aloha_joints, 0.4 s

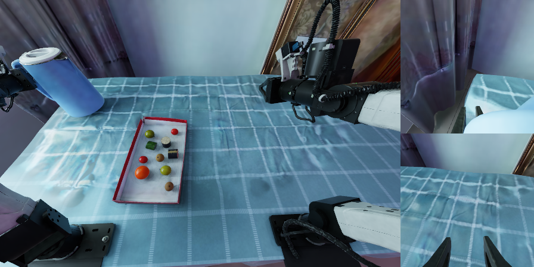R joints 8 70 42 -2 -1 -1, 379 -249 185, 86 15 -49, 18 -98 0, 40. L joints 38 121 77 26 30 3, 513 601 152, 96 11 -25, 13 -99 9, 11. Camera -17 -5 462, 60 -4 -80, -4 -100 2
[0.663, 2.107, 1.352, 0.458, 0.532, 0.056, 0.12, 0.145, 1.214, 0.734, -0.032, -0.025, -0.017, 0.42]

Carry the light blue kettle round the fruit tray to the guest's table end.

[0.661, 2.099, 1.318, 0.529, 0.558, 0.075, 0.00, 0.145, 1.214, 0.734, -0.032, -0.025, -0.017, 0.42]
